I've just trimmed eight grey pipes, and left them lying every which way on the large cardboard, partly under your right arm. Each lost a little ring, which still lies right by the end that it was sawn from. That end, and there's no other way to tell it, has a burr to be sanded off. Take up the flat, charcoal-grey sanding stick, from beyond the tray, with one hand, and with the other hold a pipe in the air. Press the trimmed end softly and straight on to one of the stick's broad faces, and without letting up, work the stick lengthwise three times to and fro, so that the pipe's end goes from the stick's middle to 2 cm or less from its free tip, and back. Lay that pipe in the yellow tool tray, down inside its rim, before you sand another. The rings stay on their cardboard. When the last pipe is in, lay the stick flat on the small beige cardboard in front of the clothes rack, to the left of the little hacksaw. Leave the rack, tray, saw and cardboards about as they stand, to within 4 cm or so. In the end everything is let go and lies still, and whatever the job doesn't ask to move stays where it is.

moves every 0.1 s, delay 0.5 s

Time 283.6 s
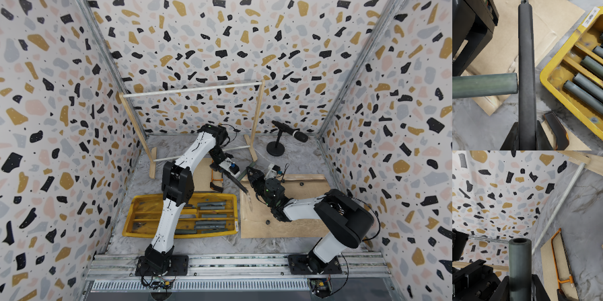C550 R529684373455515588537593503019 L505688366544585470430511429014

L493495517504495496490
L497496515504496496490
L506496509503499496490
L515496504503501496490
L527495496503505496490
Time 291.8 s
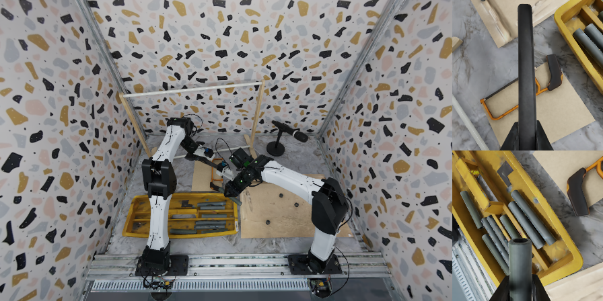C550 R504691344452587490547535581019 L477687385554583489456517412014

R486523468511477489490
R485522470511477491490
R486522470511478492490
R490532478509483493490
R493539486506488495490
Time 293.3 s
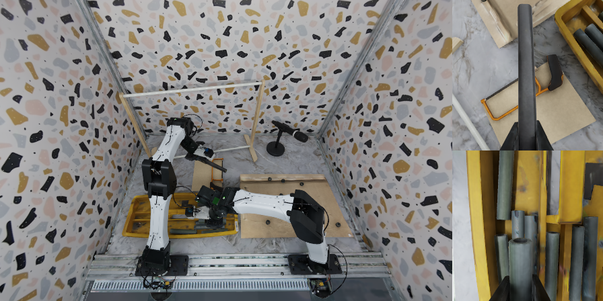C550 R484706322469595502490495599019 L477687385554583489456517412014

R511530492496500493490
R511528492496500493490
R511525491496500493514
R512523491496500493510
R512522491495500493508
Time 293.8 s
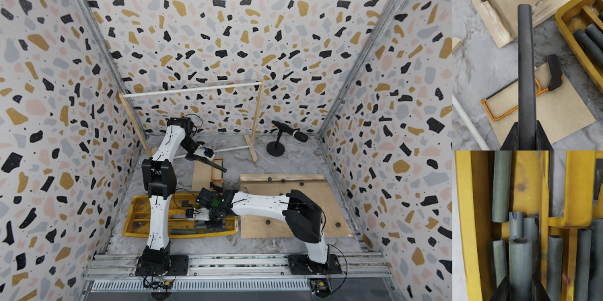C550 R484710322469595502490495599019 L477687385554583489456517412014

R512522491495500492500
R513522490495500492500
R513520491496500493500
R511513492497500494500
R506505495498500497500
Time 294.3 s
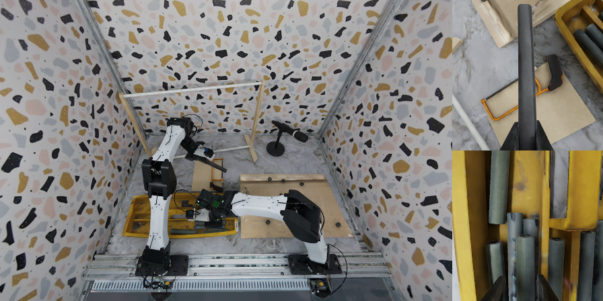C550 R483712322468595502490494599029 L477687385554583489456517412014

R502501496
R501500497
R501500497
R501500497
R500500498
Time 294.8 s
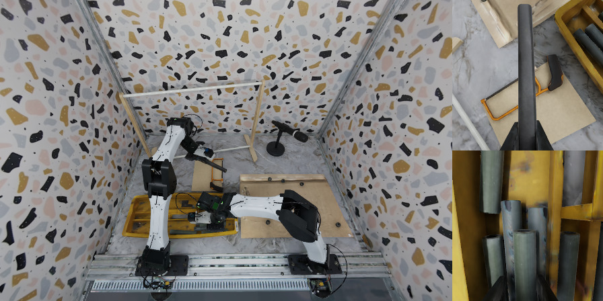C550 R486717321474596500490497599028 L477687385554583489456517412014

hold
hold
hold
hold
hold
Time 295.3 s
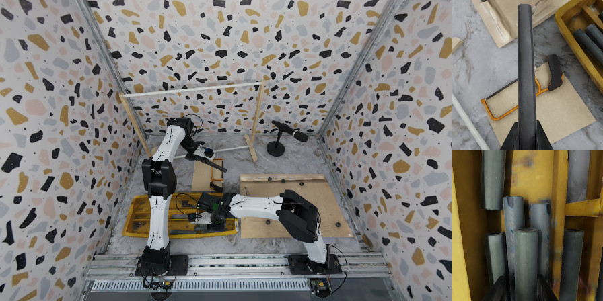C550 R487717321475597500489497599028 L477687385554583489456517412014

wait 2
R499495500 L500501500499498501490
R499490500 L500501501499497501490
R499477500 L499503503498493501490
R499463501 L499505504497489501490
R509455502501502501500 L498508505495485501490
R520451504502505503500 L497505506495482501490
R525455505503506503500 L497498507498483501490
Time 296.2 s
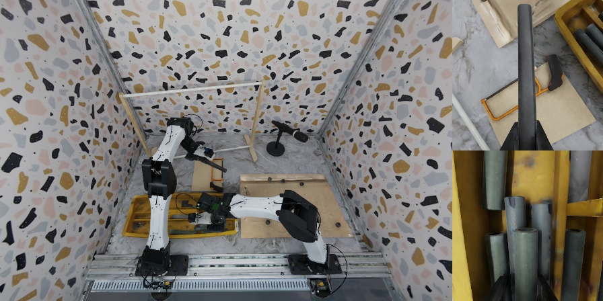C550 R487717320475597499490498599028 L477687385554583489456517412014

R533463505503507503500 L497493508499482501490
R540474508503510502500 L497491509499480500490
R542482509502510501500 L497490508499481500490
R539482510503510501500 L496493509498478500490
R534480511504510503500 L496495510497475499490
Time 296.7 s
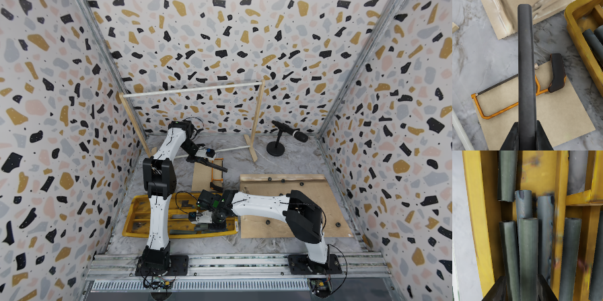C550 R490709318477597497490501600028 L477694386554583490468509406014

R527482510504508503500 L496496510496473499490
R521484510504507503500 L496495512497471498490
R510486510505504503500 L496494513497471497490
R506489509504503502500 L495494512497470497490
R503490509505502502500 L495493513497470496490
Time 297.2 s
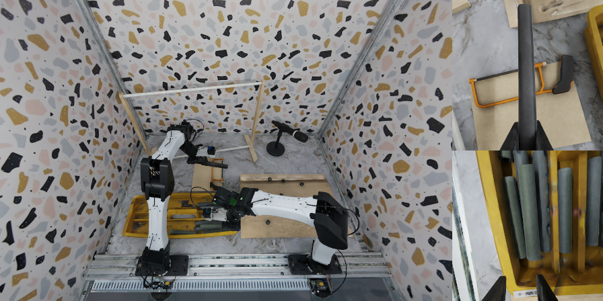C550 R505703317477597498500502600028 L476696387555583496489503401014

R503490509505502502500 L495493512497470495490
R503490510505502502500 L495493512498471494490
R503490510505502502500 L495492512498471494490
R502491509504502502500 L496491512498471493490
R502494507503502501500 L496490512498471492490
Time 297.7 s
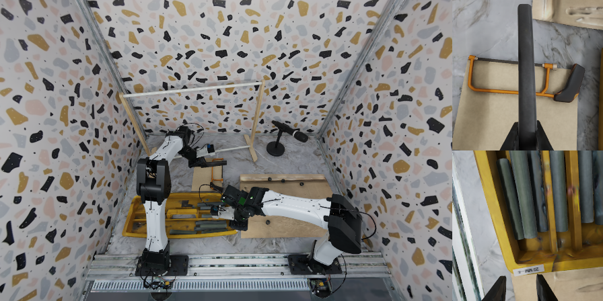C550 R511701318477597499504502600028 L475700387556583504521491403014

R501498504 L496490510498471492490
L495489510498471491490
L495488510499472490490
L494488510499472490490
L494488509499472489490
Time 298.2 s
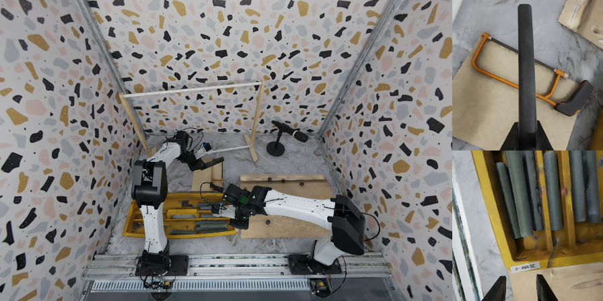C550 R511699319475597501506500600028 L475704387557581514551479416014

L495487509499473488490
L495486508500473488490
L495485508500473487490
L495484506500473486490
L494484506500474486490
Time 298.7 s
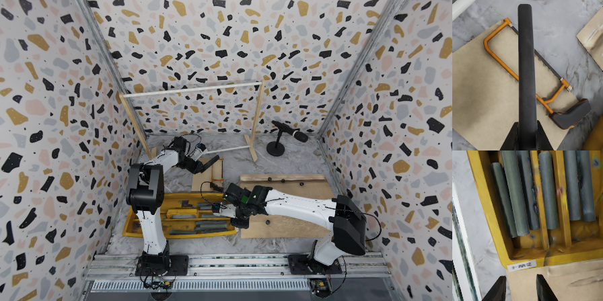C550 R511698320475597503506499600028 L474707385558578523572465440014

L494483506500474485490
L494482506501475485490
L496481507503481489490
L496481508504483489490
L496480508504484490490
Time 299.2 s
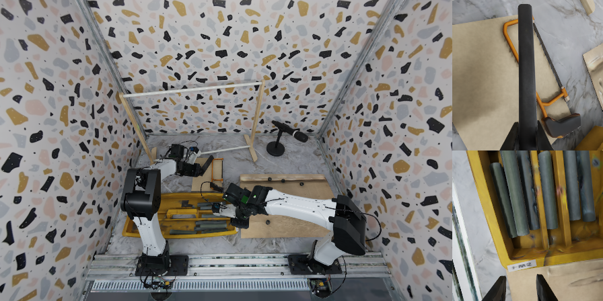C550 R511698320475597503507499600028 L474709382558575532581451466014

L496483505504486491490
L496483504504486491490
L495482505505487491490
L495482505505489493490
L496481507506491494490
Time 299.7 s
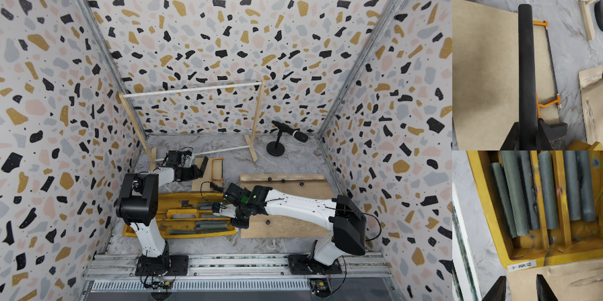C550 R511698320475597503507499600028 L473709380559569541578437494014

L497481509507494496490
L498482508508495498490
L497484508508496499490
L497484507508497500490
L497484507508498500490
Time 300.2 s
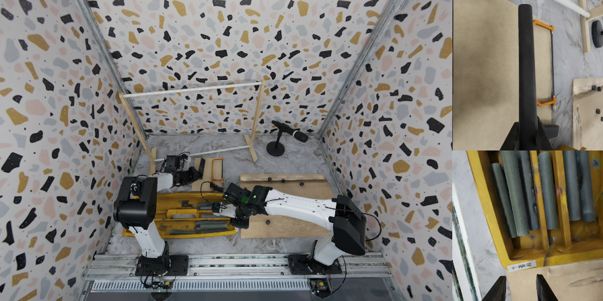C550 R511698320475597503507499600028 L473709378560566545571430508014

L497486507507498501490
L497491505505498501490
L498498503
L498502501
L498503500
